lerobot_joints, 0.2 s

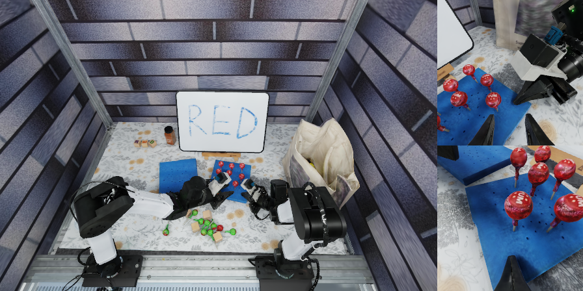R joints 2 90 12 37 -41 -33, 275 -182 31, 53 68 -51, 80 -60 4, 0. L joints -57 105 45 38 3 3, 258 -113 113, 45 -81 -37, -88 -48 -3, 35. Camera -142 -76 873, 64 0 -77, 0 -100 0
{"right_j1.pos": 2.4, "right_j2.pos": 89.8, "right_j3.pos": 11.6, "right_j4.pos": 37.1, "right_j5.pos": -41.0, "right_j6.pos": -32.6, "right_grip.pos": 0, "left_j1.pos": -57.3, "left_j2.pos": 104.8, "left_j3.pos": 45.4, "left_j4.pos": 37.9, "left_j5.pos": 3.4, "left_j6.pos": 3.4, "left_grip.pos": 37}

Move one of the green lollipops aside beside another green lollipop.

{"right_j1.pos": 2.6, "right_j2.pos": 90.2, "right_j3.pos": 11.6, "right_j4.pos": 33.8, "right_j5.pos": -40.2, "right_j6.pos": -32.2, "right_grip.pos": 0, "left_j1.pos": -60.3, "left_j2.pos": 99.2, "left_j3.pos": 53.0, "left_j4.pos": 10.9, "left_j5.pos": 4.2, "left_j6.pos": 8.0, "left_grip.pos": 37}
